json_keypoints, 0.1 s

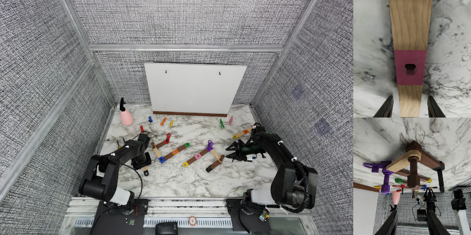R 244 -232 125, 14 69 -71, -98 20 0, 40. L 213 255 15, 0 0 -100, 41 -91 0, 45. Camera -124 59 886, 64 0 -77, 0 -100 0
{"right": {"points": [227.0, -315.1, 210.5, 273.3, -238.1, 125.5, 214.3, -226.1, 125.5]}, "left": {"points": [213.7, 255.3, 135.0, 226.6, 225.0, 15.1, 199.9, 284.7, 14.9]}}

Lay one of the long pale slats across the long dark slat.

{"right": {"points": [227.0, -315.1, 210.5, 273.4, -238.1, 125.5, 214.5, -226.1, 125.5]}, "left": {"points": [213.7, 255.3, 135.0, 217.3, 245.7, 15.0, 209.1, 263.9, 15.0]}}
